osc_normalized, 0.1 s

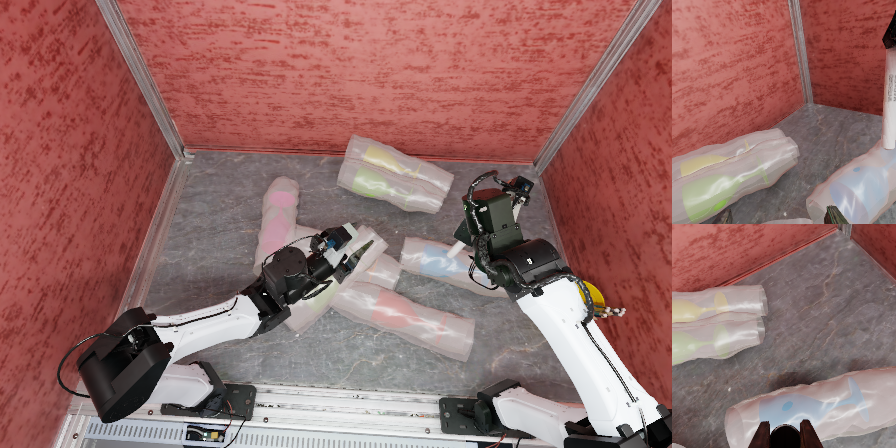R 321 -251 299, 76 -22 -61, -42 -89 -19, 17. L 297 -8 257, 69 -72 -2, -71 -68 -19, 48. Camera -108 20 941, 53 3 -85, 6 -100 0

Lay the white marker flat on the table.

[-0.016, 0.106, 0.024, -0.038, -0.058, 0.142, 1.00, -0.006, -0.049, 0.006, 0.004, -0.015, -0.033, 0.09]
